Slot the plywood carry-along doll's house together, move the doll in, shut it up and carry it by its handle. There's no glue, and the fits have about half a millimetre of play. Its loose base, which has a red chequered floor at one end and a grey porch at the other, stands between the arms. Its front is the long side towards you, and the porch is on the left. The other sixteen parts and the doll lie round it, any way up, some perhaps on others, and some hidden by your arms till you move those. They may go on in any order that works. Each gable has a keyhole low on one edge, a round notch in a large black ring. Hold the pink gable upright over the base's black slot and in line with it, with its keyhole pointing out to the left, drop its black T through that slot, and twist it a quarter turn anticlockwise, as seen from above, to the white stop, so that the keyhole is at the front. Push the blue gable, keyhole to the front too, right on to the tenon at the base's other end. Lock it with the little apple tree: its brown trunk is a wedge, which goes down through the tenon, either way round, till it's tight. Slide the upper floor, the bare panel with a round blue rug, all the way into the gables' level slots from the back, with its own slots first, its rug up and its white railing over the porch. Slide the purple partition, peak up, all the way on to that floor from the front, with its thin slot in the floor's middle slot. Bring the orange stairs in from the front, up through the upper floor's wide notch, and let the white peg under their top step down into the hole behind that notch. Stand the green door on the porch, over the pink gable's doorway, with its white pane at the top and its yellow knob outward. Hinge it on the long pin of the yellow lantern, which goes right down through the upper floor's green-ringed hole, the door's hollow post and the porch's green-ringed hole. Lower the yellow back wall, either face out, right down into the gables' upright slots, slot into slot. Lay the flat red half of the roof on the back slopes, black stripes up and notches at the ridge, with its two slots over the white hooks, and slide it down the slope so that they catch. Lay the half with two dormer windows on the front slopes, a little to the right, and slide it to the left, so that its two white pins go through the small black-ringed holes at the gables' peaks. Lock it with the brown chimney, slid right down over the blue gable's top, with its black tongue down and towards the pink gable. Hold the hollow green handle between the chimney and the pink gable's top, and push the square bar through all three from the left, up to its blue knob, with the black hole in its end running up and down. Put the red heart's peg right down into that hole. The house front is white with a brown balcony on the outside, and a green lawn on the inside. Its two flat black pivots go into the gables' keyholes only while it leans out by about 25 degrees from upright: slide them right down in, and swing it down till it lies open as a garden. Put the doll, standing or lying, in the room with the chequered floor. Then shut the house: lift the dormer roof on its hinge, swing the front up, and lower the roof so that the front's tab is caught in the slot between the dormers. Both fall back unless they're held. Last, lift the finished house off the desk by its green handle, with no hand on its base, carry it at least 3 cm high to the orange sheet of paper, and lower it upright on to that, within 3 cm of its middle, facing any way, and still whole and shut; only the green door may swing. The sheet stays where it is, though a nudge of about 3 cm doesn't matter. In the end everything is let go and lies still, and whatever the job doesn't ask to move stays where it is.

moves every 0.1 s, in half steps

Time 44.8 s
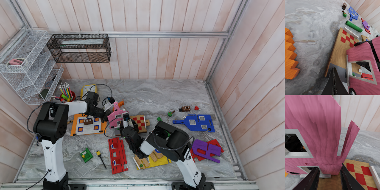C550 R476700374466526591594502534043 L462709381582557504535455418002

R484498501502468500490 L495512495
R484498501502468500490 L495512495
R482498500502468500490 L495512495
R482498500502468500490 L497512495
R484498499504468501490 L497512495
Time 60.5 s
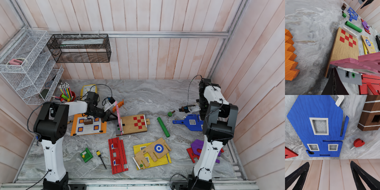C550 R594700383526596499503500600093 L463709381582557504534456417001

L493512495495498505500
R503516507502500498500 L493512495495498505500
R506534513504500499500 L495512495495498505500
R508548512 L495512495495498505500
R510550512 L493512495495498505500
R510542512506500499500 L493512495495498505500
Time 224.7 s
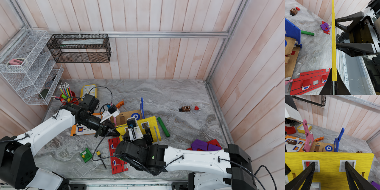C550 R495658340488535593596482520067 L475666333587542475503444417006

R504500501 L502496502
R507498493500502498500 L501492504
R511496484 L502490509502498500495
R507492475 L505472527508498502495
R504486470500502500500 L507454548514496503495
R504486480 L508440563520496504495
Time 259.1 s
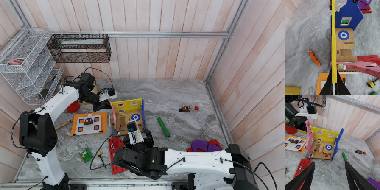C550 R495656335488535593596482520068 L458678380565575509514499401006

L505490505
L505492505
L505492507
L505492507
L505494507
L505492507
L503494505
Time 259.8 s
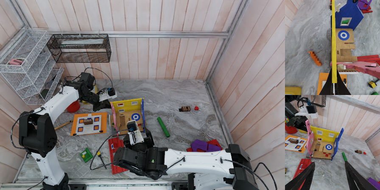C550 R495656335488535593596482520068 L458677380566575510514501401006

L504494503
L504496501
L504496501
L504496501
L502496500
L502496500
L502496500
L502496498
L502496498
L502496498
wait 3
L502500500498500498509
L502504500
L502506500
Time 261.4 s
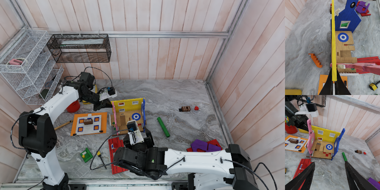C550 R495656335488535593596482520068 L460676381568572510513501401006

L496518501
L492528500498498508500
L490536500498498510500
L488542500496496511500
L486546499495496513500
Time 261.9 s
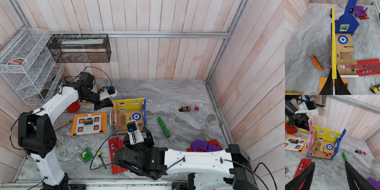C550 R495656335488535593596482520068 L461674381571569511512503401006

L484552499493496515500
L482556497493496515500
L480556496493496517500
L480554496493496517500
L478552496490496518500
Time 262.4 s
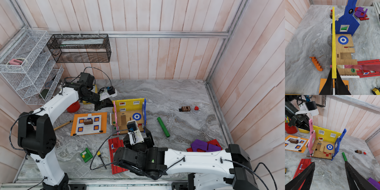C550 R495656335488535593596482520068 L462675381573568512513503401006

L478552496492496519500
L478552496490496518500
L478552496490496518500
L478550496492496519500
L480548496492496519500
L482544497493498517500
L485536501495498515500
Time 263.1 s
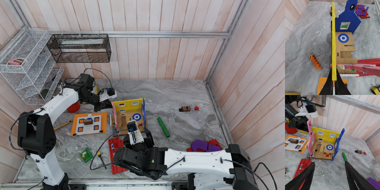C550 R495656335488535593596482520068 L460677381571570511514502401006

L487532502495498513500
L489528502496498511500
L492526500496498509500
L492524500496498509500
L494518499495498505500
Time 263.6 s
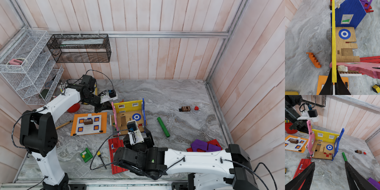C550 R495656335488535593596482520068 L459682381567574509513501401006

L496498499
L500486500
L500486498
L500486498
L500486498
L500486498
L500486498
L500486498
L500486498
L502488498
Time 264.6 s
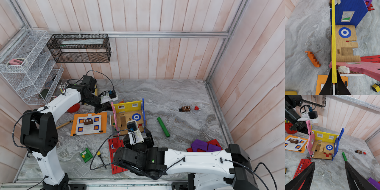C550 R495656335488535593596482520068 L459683380566575509514500401006

L502488500
L504490501
L506490501
L505492503
L505494503
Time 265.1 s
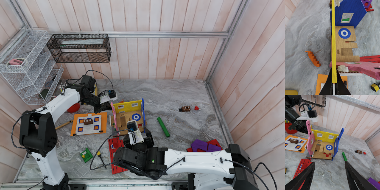C550 R495656335488535593596482520068 L459682380566574509514500401006

L505496503
L505498503
L504498503
L504498503
L504498503
L504498503
L504498503
L504498503
L504498503
hold
L503508505
L503516507504500501500
L501524506
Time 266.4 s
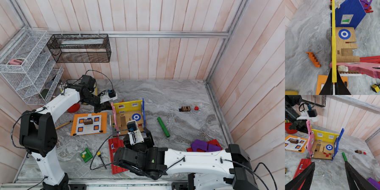C550 R495656335488535593596482520068 L459681381567573510514501401006

L497534504
L496530501
L496530501500498502500
L496528499
L496530499
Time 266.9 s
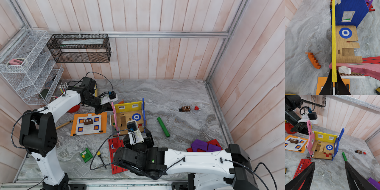C550 R495656335488535593596482520068 L460684381568572511514502401006

L496532497
L495536495495498505500
L493540495495498507500
L493538495495498507500
L491538494494498509500
